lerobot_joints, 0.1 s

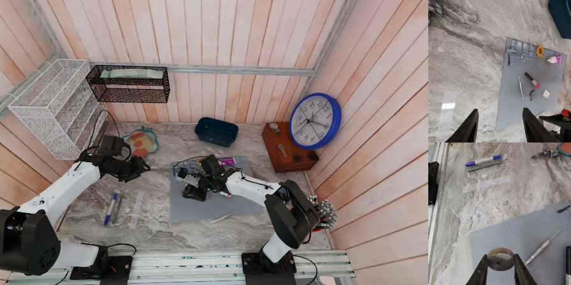R joints 39 94 55 -15 -35 -26, 245 13 108, 2 74 -67, 97 -17 -16, 30. L joints -8 81 60 -42 21 -33, 323 196 148, 37 -41 -83, 22 -83 51, 52. Camera -105 -59 853, 64 -5 -77, -3 -100 4
{"right_j1.pos": 38.6, "right_j2.pos": 93.8, "right_j3.pos": 54.5, "right_j4.pos": -14.9, "right_j5.pos": -34.6, "right_j6.pos": -25.8, "right_grip.pos": 33, "left_j1.pos": -8.1, "left_j2.pos": 80.9, "left_j3.pos": 60.0, "left_j4.pos": -41.6, "left_j5.pos": 21.2, "left_j6.pos": -32.5, "left_grip.pos": 57}

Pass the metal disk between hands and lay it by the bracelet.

{"right_j1.pos": 28.1, "right_j2.pos": 93.1, "right_j3.pos": 44.8, "right_j4.pos": 24.5, "right_j5.pos": -56.5, "right_j6.pos": -23.3, "right_grip.pos": 25, "left_j1.pos": -8.1, "left_j2.pos": 76.7, "left_j3.pos": 46.8, "left_j4.pos": -12.2, "left_j5.pos": 48.0, "left_j6.pos": -44.3, "left_grip.pos": 57}
